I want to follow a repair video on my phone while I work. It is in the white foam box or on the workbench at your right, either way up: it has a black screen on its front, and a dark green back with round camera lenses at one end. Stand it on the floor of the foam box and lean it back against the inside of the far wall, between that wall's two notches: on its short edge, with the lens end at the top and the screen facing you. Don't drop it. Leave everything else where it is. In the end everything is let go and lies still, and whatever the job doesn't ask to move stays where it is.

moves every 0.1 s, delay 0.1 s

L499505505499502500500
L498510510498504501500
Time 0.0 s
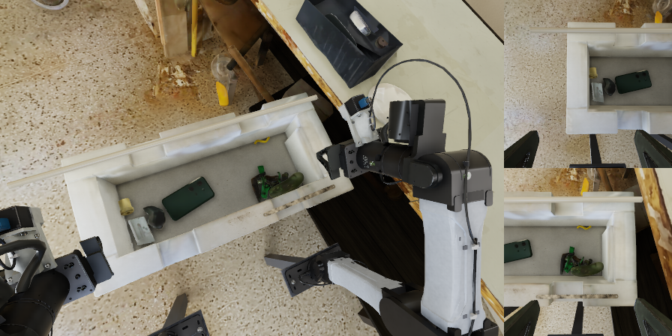C570 R574624302482587546593500537092 L449626250483586548593499536093

L497524522495509501500
L498536532492513502500
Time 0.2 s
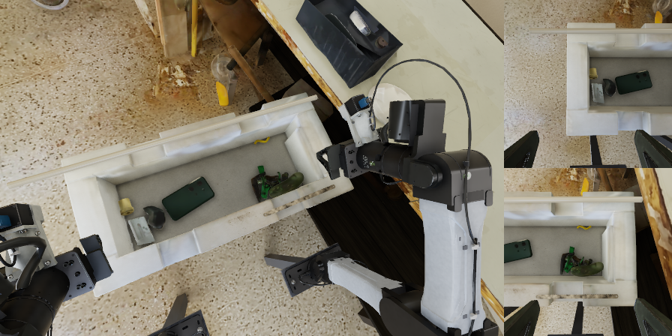C570 R574624302482587546593500537092 L449628252484586548594499534093

L501549538489517503500
L503555539488519504500
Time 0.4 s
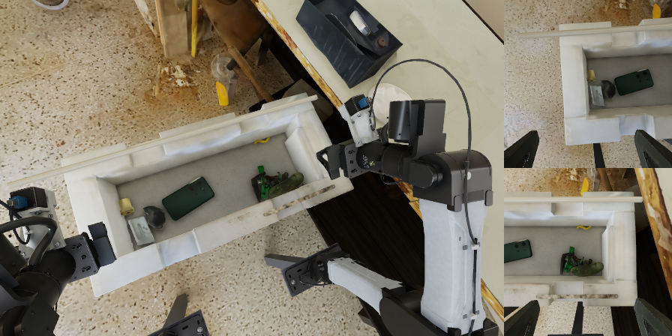C570 R574624302482587546593500537092 L449636259488588545597501525093

L507559536487521504500
L509560533487521505500
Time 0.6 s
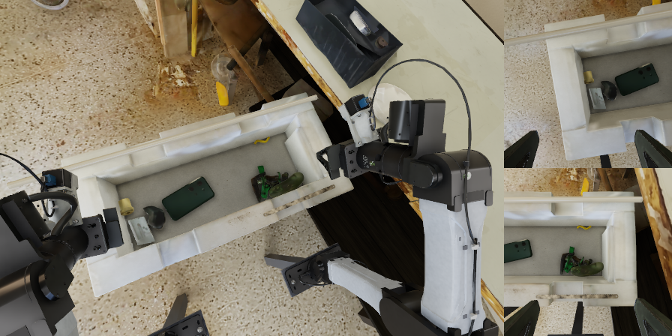C570 R574624302482587546593500537092 L450645266491591541599503515093

L514562529488522505500
L517563526488522506500
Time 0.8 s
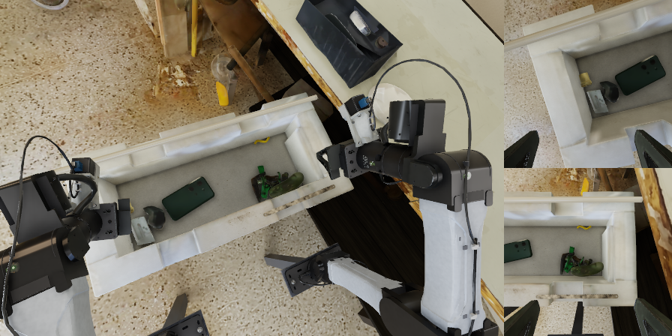C570 R574624302482587546593500537092 L452655272494593536600506503093

L522562520488523506500
L524560516487524506500
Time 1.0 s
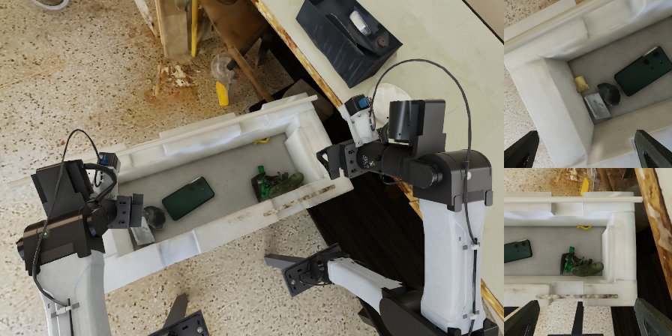C570 R574624302482587546593500537092 L456666276495595532599508491093

L528556511487525506500
L530552510487527506500
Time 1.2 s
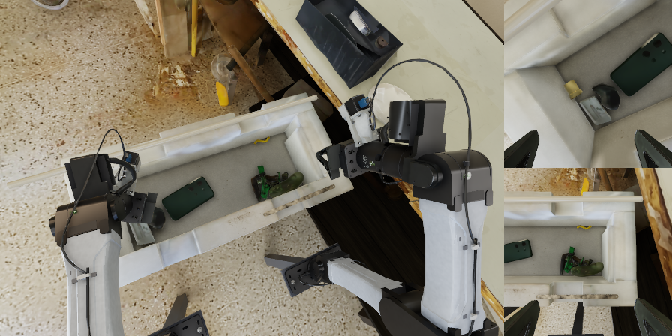C570 R574624302482587546593500537092 L461675279497597525597509478093

L533550508487528507500
L533549508488528507500
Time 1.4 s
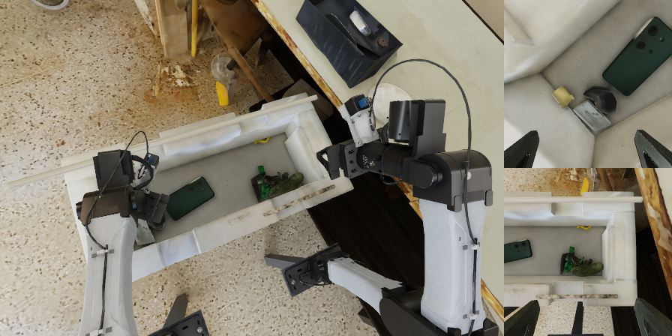C570 R574624302482587546593500537092 L467683280498598519592509463093

L533549507487528507500
L532548507487528507500
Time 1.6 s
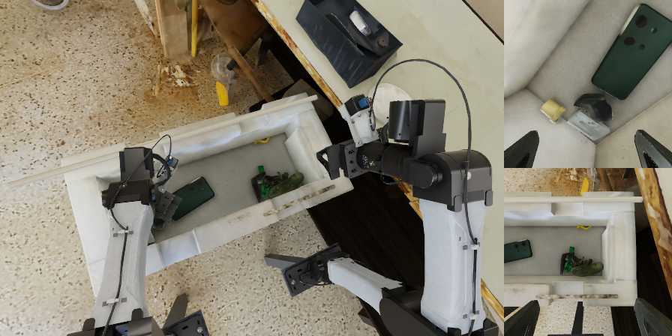C570 R574624302482587546593500537092 L473691281498599513586509449093

L532547509488528506500
L531542514490528506500
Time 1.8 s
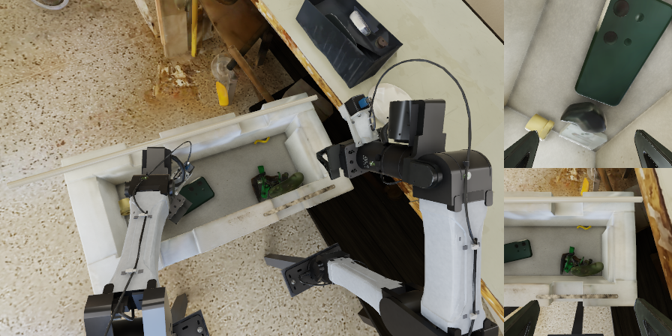C570 R574624302482587546593500537092 L479700280496600503577505436093

L526532517494525505500
L521526516496522505500
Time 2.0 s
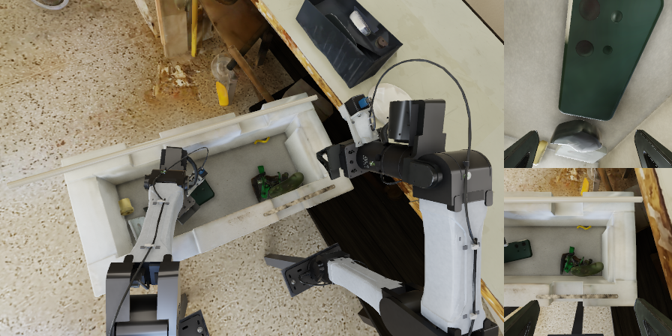C570 R574624302482587546593500537092 L484707281495600498567502426093

L512515513498515504500
L506508512500510503500
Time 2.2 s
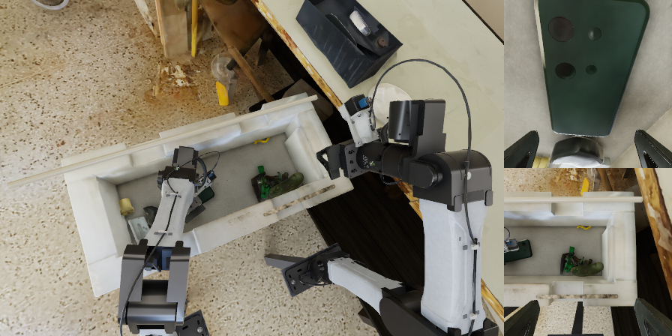C570 R574624302482587546593500537092 L487711282493600495560501420093

L502502511501505502500
L501500510502503501500
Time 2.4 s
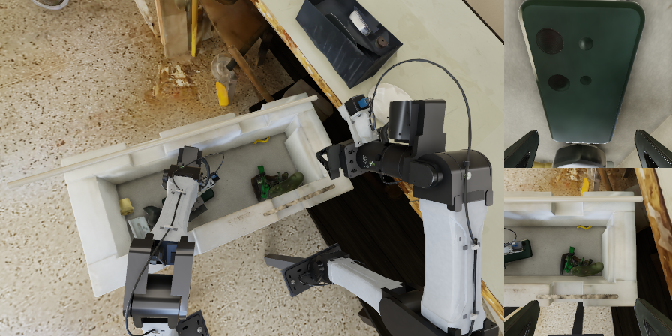C570 R574624302482587546593500537092 L487711283492600495558501419093

L501500508
L501500507
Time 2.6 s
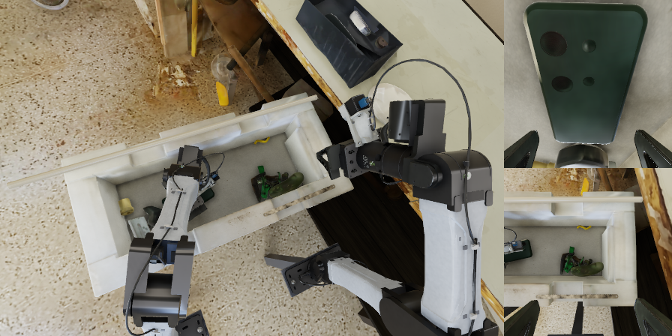C570 R574624302482587546593500537092 L487711283492600496558501419093

L501500506
L501500507
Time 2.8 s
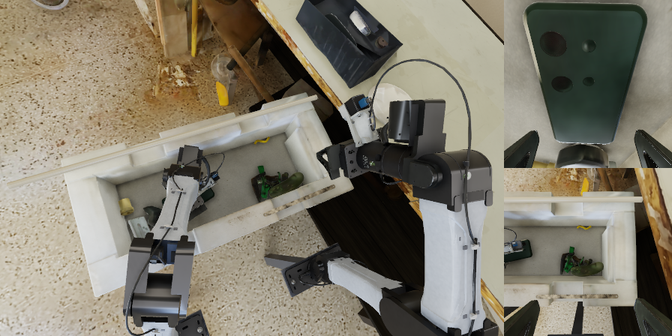C570 R574624302482587546593500537092 L487711283492600496558501418093

L501500506
L501501504
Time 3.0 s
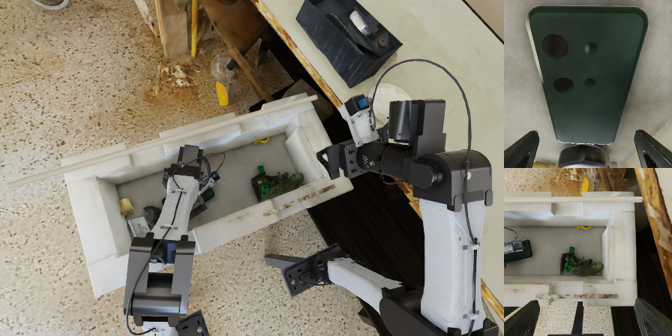C570 R574624302482587546593500537092 L487711284491600497557502418093

L500501502
hold
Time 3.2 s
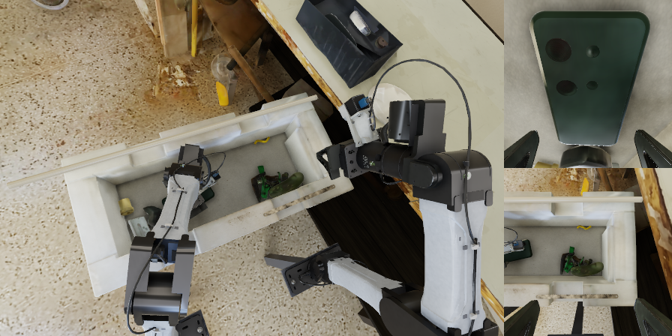C570 R574624302482587546593500537092 L487711284491600497557502418093

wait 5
L500501500
L501502500
L501505501499500500500
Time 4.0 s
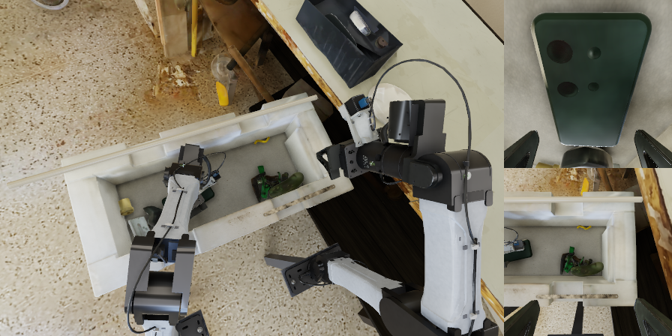C570 R574624302482587546593500537092 L487711285491600497556503417093

L502508501498501500500
L503511500497501500500
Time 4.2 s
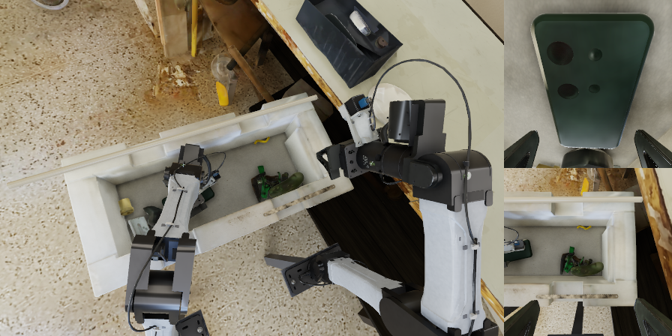C570 R574624302482587546593500537092 L487713285491600497556502417093

L503511499497501500500
L503509499
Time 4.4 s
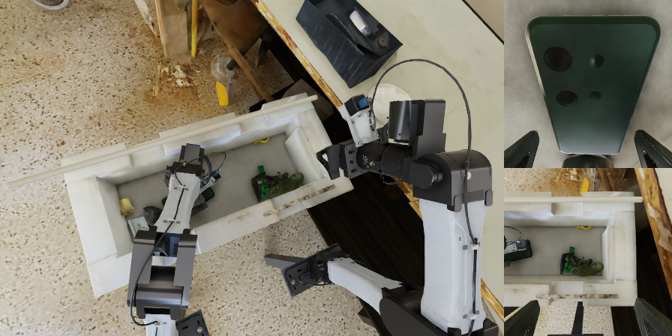C570 R574624302482587546593500537092 L488715285491599495556501417093

L502507499498500500500
L502507500
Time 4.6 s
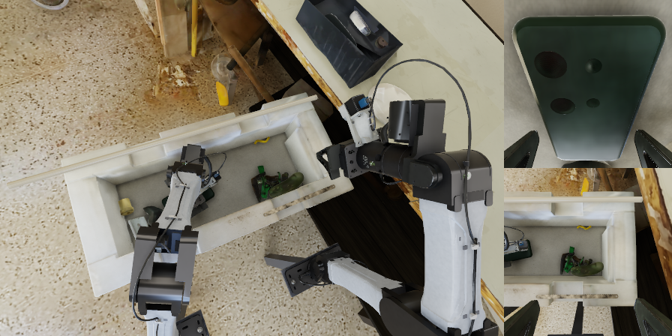C570 R574624302482587546593500537092 L488716285491599494556500417093

L502507500498500500500
L501507499
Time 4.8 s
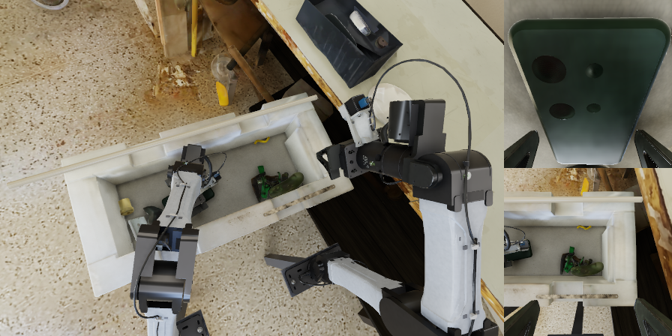C570 R574624302482587546593500537092 L488717285491599493556500417093

L501506499
L501504498
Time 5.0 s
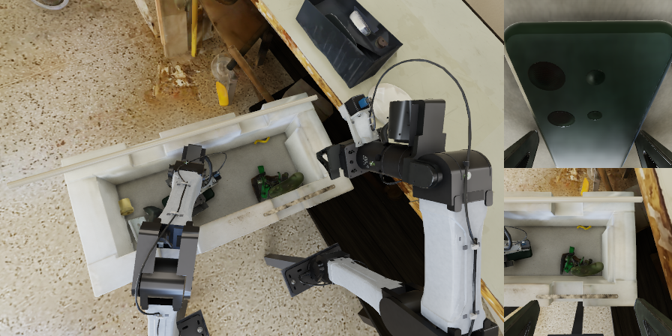C570 R574624302482587546593500537092 L488718285491599492556499417093

L501502499
L501502499
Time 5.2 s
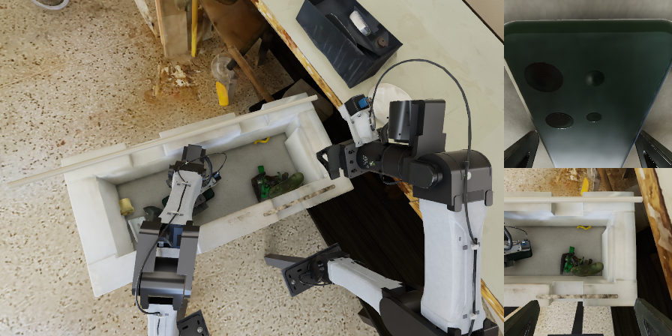C570 R574624302482587546593500537092 L488718285490599492556499417093

L501502499
L501502499
L501502499
L501502499
L501502499
L501502499
L501502499
L501502499
L500502499
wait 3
L500502499499500500477
L500502499499500500477
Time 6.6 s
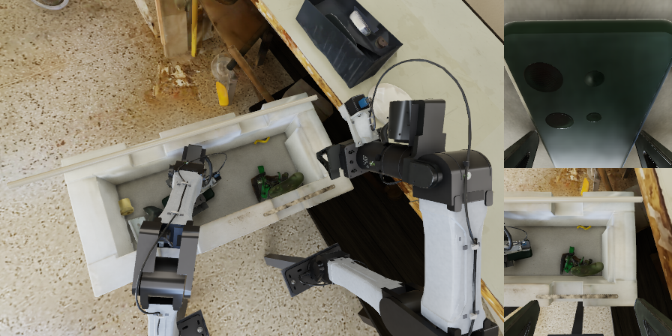C570 R574624302482587546593500537092 L488718285490599492555499417082

L499502499499500500488
L499501499499500500488
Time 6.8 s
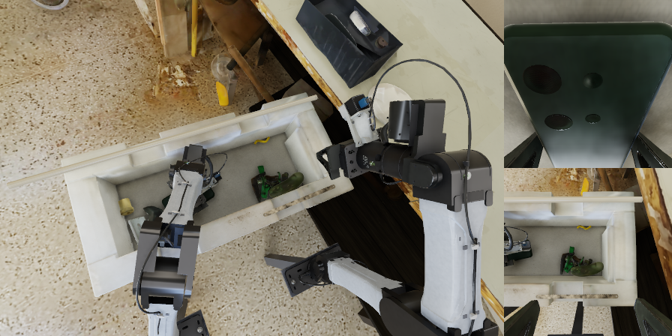C570 R574624302482587546593500537092 L488718285490599492555499417082

L499502499499500500488
L499502500
L499501500
L499501499
L499501499
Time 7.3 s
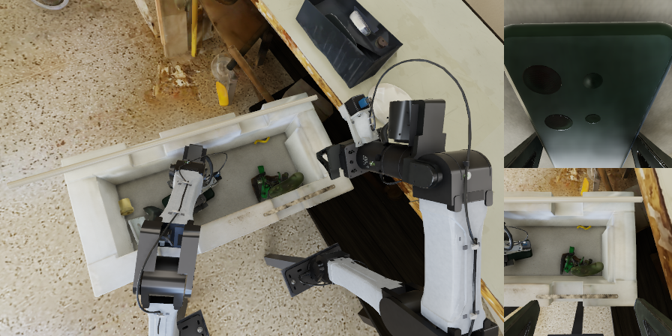C570 R574624302482587546593500537092 L488718285490599492555499417082

L499502499
L499501499
L499501499
L499502499
L499501499
L499501499
L499501499
L499501499
L499502499
R497499499501498501500 L499498499
R493499498501496502500 L499495499
R484498494502491504500 L501486501501499498490
R475496490503486506500 L503477503501499496490
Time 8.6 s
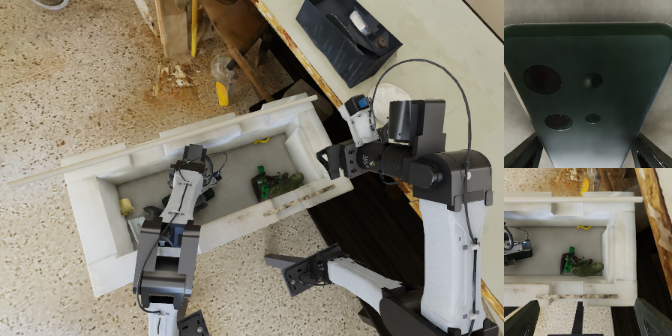C570 R573625302480587546592501538092 L488718285490599492555499417082

R468494485505481508500 L509464508504499491490
R465490481507478510500 L515452514508499486490
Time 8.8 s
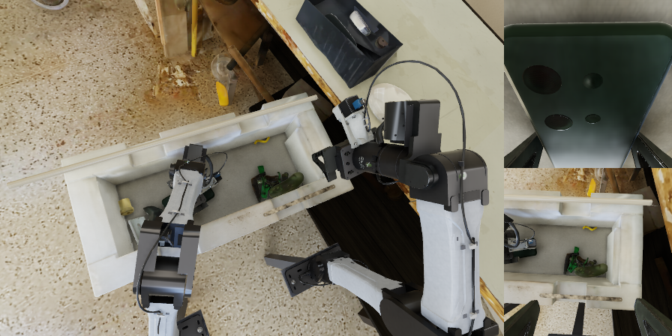C570 R569625300474586545589503545092 L489717284491599490555496417082

R473490483506483508500 L515454516509499487490
R474491483506483508500 L517444518512499485490
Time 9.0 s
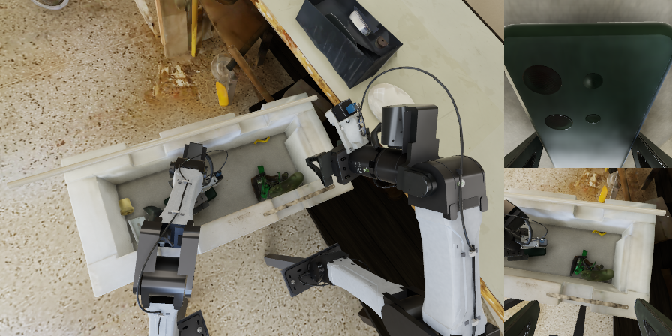C570 R564623298467583545584505554092 L491716285497599489555493417082

R473492483505482508500 L518434521514499482490
R475493483505483508500 L517433520514499482490
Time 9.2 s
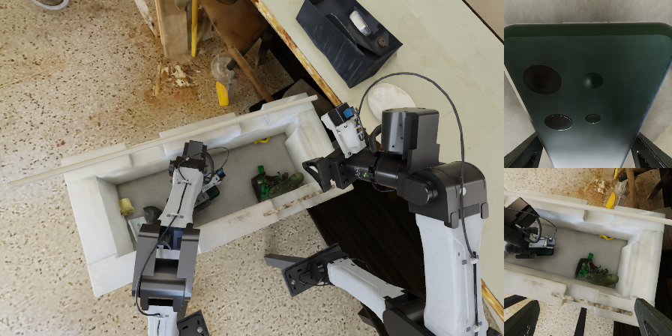C570 R561623296461581544580506560092 L494712286502600491555492417082

R475491481506483508500 L517429521516499481490
R474490479506482508500 L518428518516500480490
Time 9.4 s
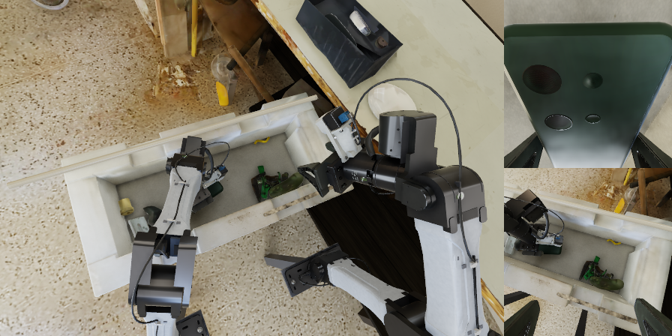C570 R558622294456579543575507565092 L496706289510599496556492417082

R476490479505482508500 L518430514514500481490
R477491479505482509500 L519427513515501480490
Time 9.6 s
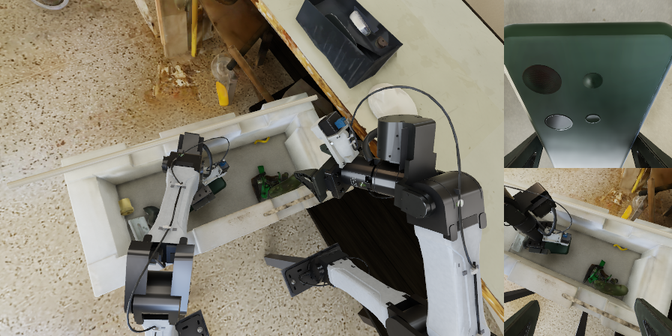C570 R555621291450576540569508572092 L499700290517599499555490417082

R476491478506482509500 L519424512516501480490
R477490477506482509500 L518424510516502480490
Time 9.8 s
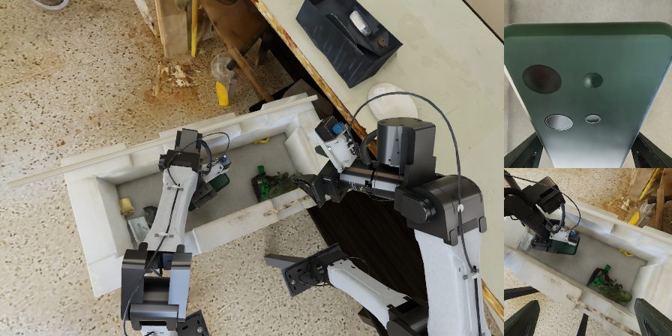C570 R552620289444574538563508577092 L501695291524597503555489417082

R477489475506482509500 L519421506517502479490
R478489474506481509500 L521420502517503479490
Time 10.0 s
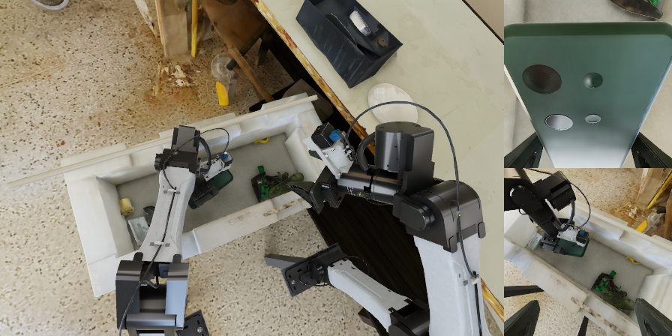C570 R549619286439571536557508582092 L503689292532595507554488416082

R479490475506482508500 L520425499516503480490
R480490474506481509500 L523428491516504479490
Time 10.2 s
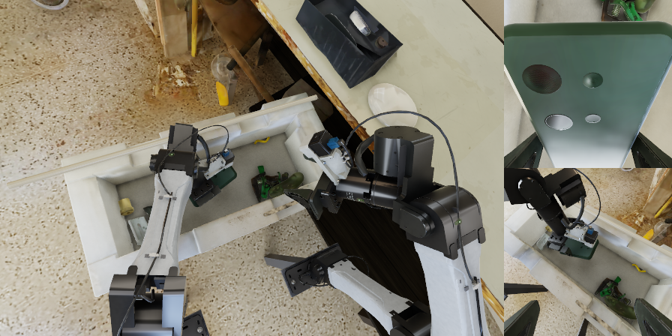C570 R546618283434568532550508587092 L506682293539592511552488415082

R480489471507480510500 L525430484517504478490
R483490474506483509500 L522439481515504480490
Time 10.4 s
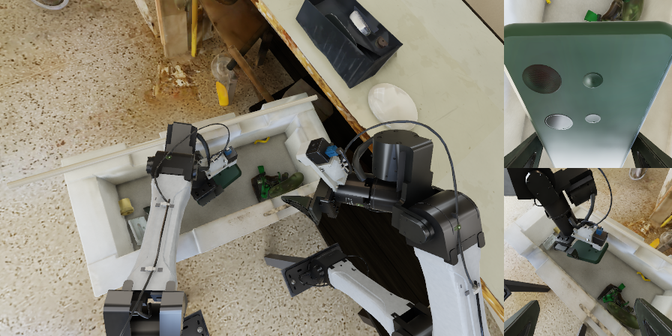C570 R543617280429564528542507591092 L509675292546587516550490414082

R483489472506482509500 L524443474513505479490
R484489470506481510500 L526448469513506478490
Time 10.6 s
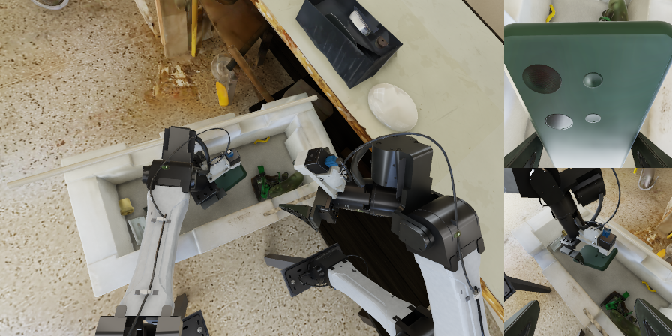C570 R541616276425561525535505594092 L512670290552583520548491413082

R486490473505483509500 L524453469511506480490
R487489471506482510500 L525451464511507479490
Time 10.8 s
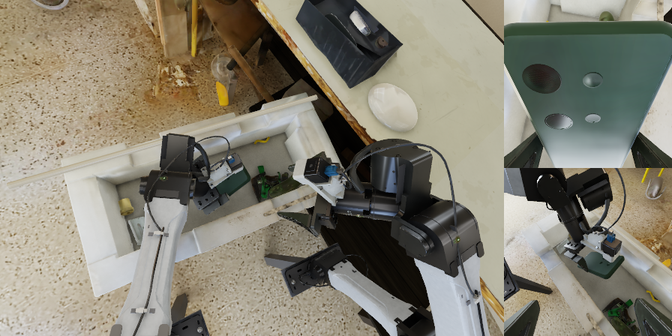C570 R539615273421558520527504596092 L515667286559578522546491412082

R486489469506481510500 L526451462512507478490
R488490471506483509500 L524455462511507479490
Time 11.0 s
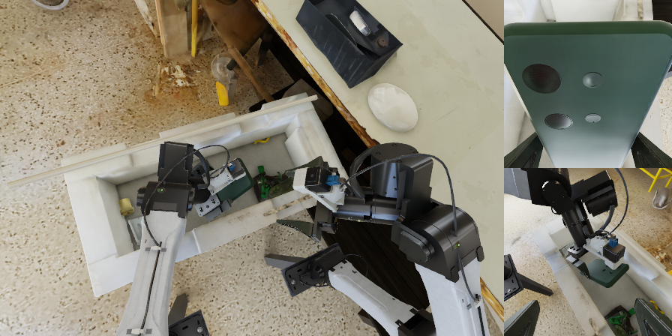C570 R537614269417554515519502598092 L517664283564572524543492410082

R489489469506482510500 L525454459511508479490
R491489468506482510500 L526456455511510478490
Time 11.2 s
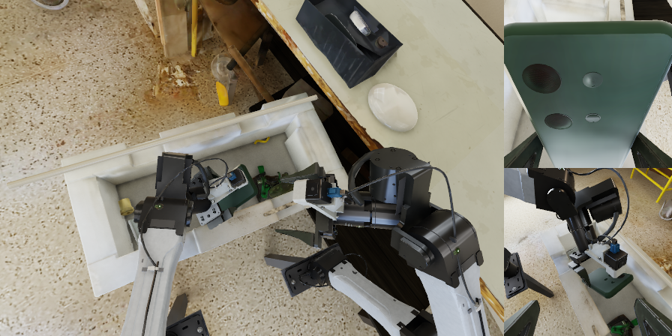C570 R536612266414551510512500599092 L520660279570566526541493409082

R492491470505483509500 L523460457509510480490
R493491470505483510500 L522460454510511479490
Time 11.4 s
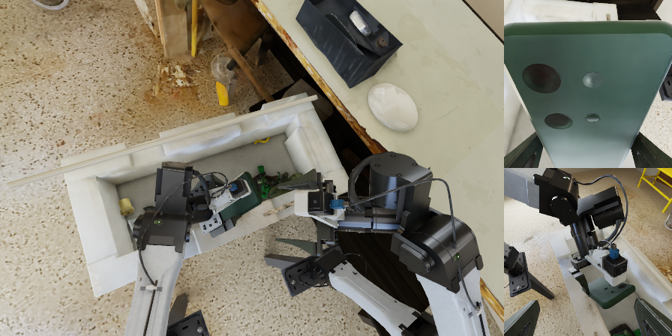C570 R535611262412547505504497600092 L523657273576560526537493407082

R494493471505483509500 L521462453510511479490
R495494472504484509500 L519465452509511481490
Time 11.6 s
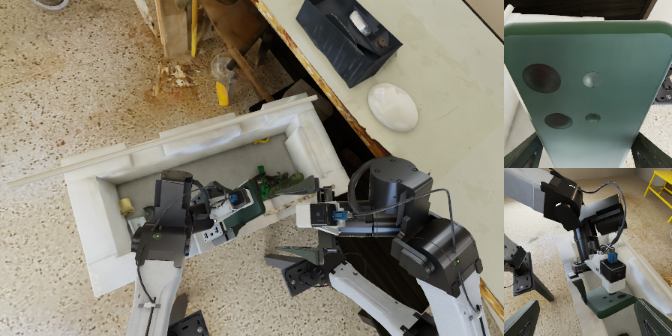C570 R534611258410544500497495600092 L525655268580554526534495406082

R496497476502486507500 L517467456508511482490
R497501481501489505500 L514471461507510484490
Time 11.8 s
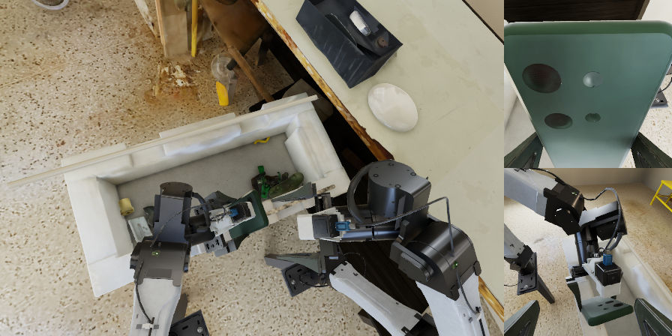C570 R533610256409541495491493599092 L527653263584548524530496405082

R498503484500491504500 L512474465506509486490
R498503487500493504500 L510475468506508487490
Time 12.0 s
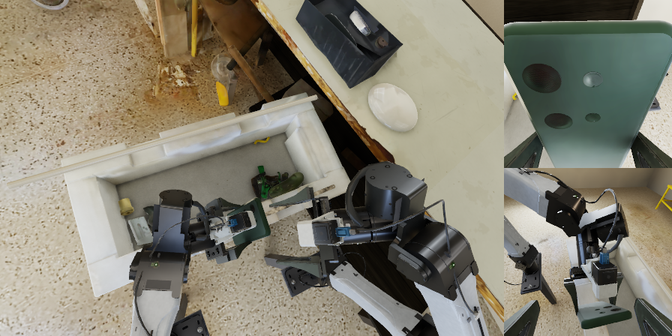C570 R533612254409541491488494599092 L528652260587544523527496404082

R499501488500494504500 L508476472506507488490
R499503490499495502500 L507478474505507489490
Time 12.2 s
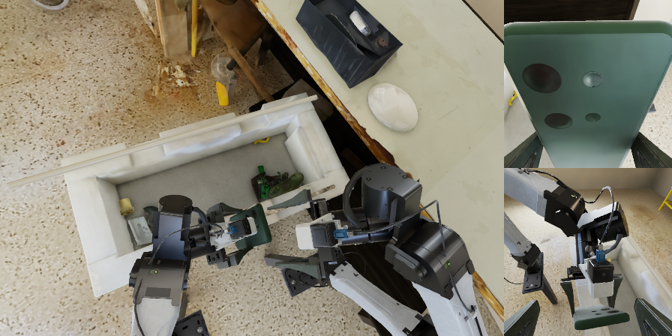C570 R532612253409540490486494599092 L529651258589540522525498403082

R499505491498495502500 L506480476504507491490
R499506492498496501500 L506481477504506491490
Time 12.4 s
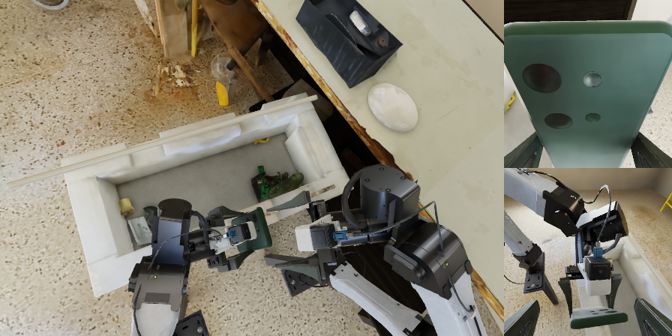C570 R532613253409540489485494599092 L530650256590539521524497403082

R499507493498496501500 L506481477505506491490
R500503493499496502500 L505481479505506492490
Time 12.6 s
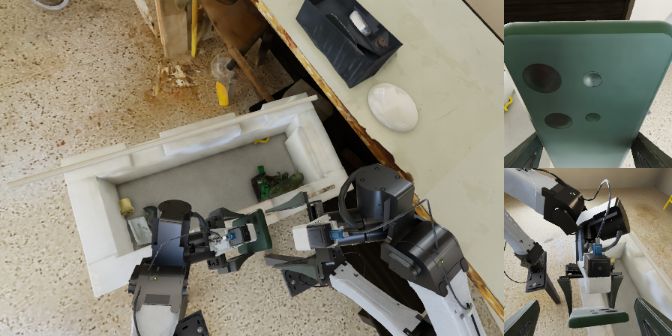C570 R532615252409541488485496599092 L530650255590537521523498403082

R500502494499497502500 L504481481504505493490
R500501494499497502500 L504482483504505493490
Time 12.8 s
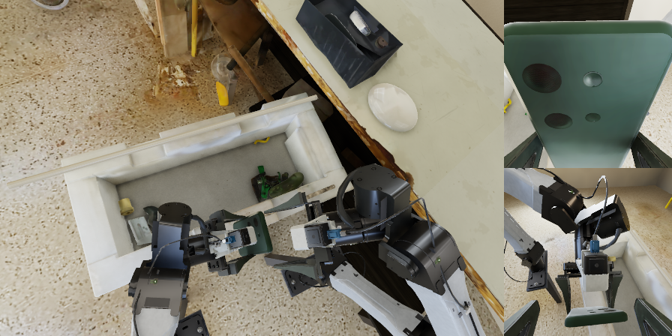C570 R532615252410541487484497599092 L530650255591537520523498403082

R500500494499497502500 L504482483504505494490
R500499494500497502500 L504483484504505494490
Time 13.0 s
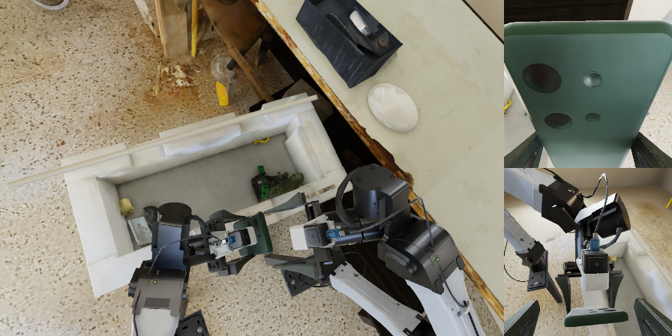C570 R532616252410541487484497599092 L530650255591536520523498403082

R500499494500497502500 L503482484504504494490
R500499494500497502500 L503485486503504495490
